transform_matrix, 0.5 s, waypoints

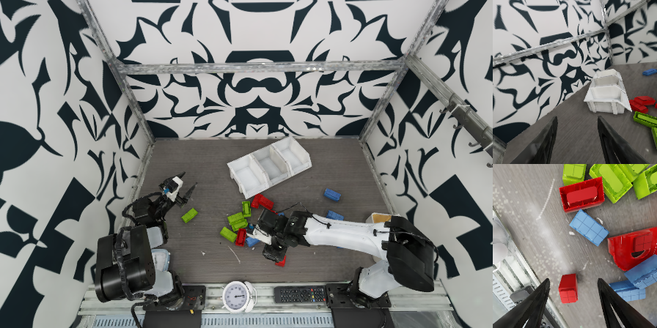R 144 -23 74, 7 21 -97, 91 -42 -3, 64. L 347 271 213, 79 -61 4, -57 -75 -33, 57. Camera -97 63 884, 61 0 -79, -1 -100 -1
right matrix: 0.419 0.905 0.068 0.144 0.881 -0.423 0.212 -0.023 0.221 -0.029 -0.975 0.074; gripper: 0.064
left matrix: -0.238 -0.567 0.788 0.347 -0.238 -0.753 -0.613 0.271 0.942 -0.334 0.044 0.213; gripper: 0.057

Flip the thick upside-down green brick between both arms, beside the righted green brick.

right matrix: 0.886 0.462 0.042 0.247 0.459 -0.886 0.073 0.082 0.071 -0.045 -0.996 0.084; gripper: 0.074
left matrix: -0.237 -0.567 0.789 0.347 -0.238 -0.753 -0.613 0.271 0.942 -0.333 0.043 0.212
